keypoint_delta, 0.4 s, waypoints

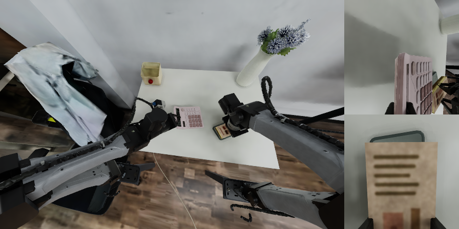R 278 554 153, 33 94 10, 34 -2 -94, 57. L -5 495 190, 60 60 54, 67 -74 8, 15. Camera 614, -6 92 39, 100 6 0

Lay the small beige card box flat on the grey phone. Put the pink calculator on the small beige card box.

R506525506512499466486501544 L500500500490511499510489501
